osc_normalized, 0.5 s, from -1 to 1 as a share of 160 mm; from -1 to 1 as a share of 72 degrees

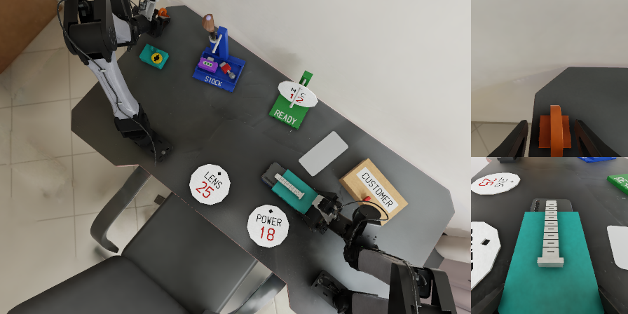R 166 -147 17, 2 89 -45, 100 -2 0, 82. L 369 651 17, 84 5 -53, 5 -100 -1, 51. Camera -6 7 952, 15 12 -98, 63 -78 0

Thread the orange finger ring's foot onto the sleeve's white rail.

[0.000, 0.000, 0.000, 0.000, 0.000, 0.000, -0.42, 0.000, 0.006, 0.024, -0.002, 0.001, 0.002, 0.72]
